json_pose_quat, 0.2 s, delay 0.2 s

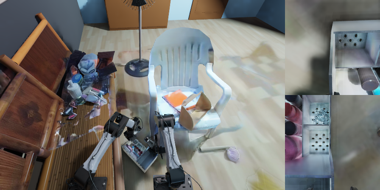R 265 -142 113, 29 31 -91, 73 -69 0, 40. L 355 37 87, -9 9 -99, -71 -70 1, 3. Camera -109 -60 1222, 65 -1 -76, -2 -100 0
{"right": {"position": [0.265, -0.142, 0.113], "rotation": [0.086, -0.897, -0.386, -0.199], "gripper": 0.040}, "left": {"position": [0.355, 0.037, 0.087], "rotation": [0.022, -0.920, 0.386, 0.059], "gripper": 0.003}}

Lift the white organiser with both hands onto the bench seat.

{"right": {"position": [0.270, -0.143, 0.110], "rotation": [0.079, -0.901, -0.377, -0.199]}, "left": {"gripper": 0.000}}
